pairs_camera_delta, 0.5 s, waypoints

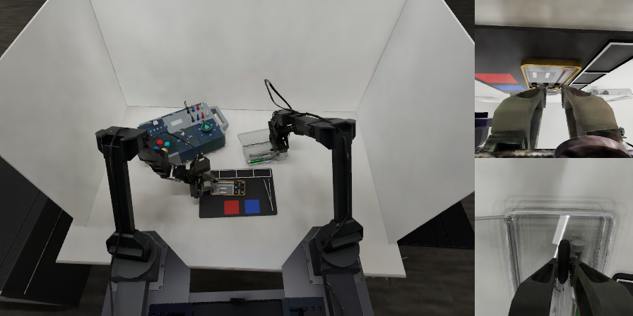R 162 -41 1131, 0 56 83, 20 81 -54, 10. L -85 101 1041, 76 27 59, -12 -84 54, 17. Camera 961, 0 -55 -84

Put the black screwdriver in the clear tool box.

R: position x=+1 y=-1 z=+3 rotation rx=+0.3 ry=+0.1 rz=+0.5 grip=-10 | L: position x=+0 y=+0 z=+0 rotation rx=+0.0 ry=+0.0 rz=+0.1 grip=-1
